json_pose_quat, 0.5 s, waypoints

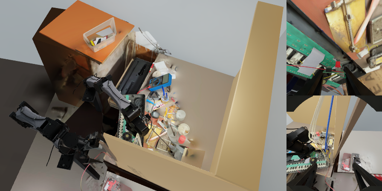R 275 -275 407, 85 0 -53, 0 -100 1, 92. L 388 -77 167, 8 -5 -100, 80 -60 9, 50. Camera 504 -511 1355, -9 51 -86, 99 17 0
{"right": {"position": [0.275, -0.275, 0.407], "rotation": [0.002, 0.876, 0.002, 0.482], "gripper": 0.092}, "left": {"position": [0.388, -0.077, 0.167], "rotation": [0.040, 0.893, 0.447, 0.022], "gripper": 0.050}}

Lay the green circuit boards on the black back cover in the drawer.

{"left": {"position": [0.390, -0.073, 0.194], "rotation": [0.066, 0.892, 0.446, 0.031], "gripper": 0.044}}
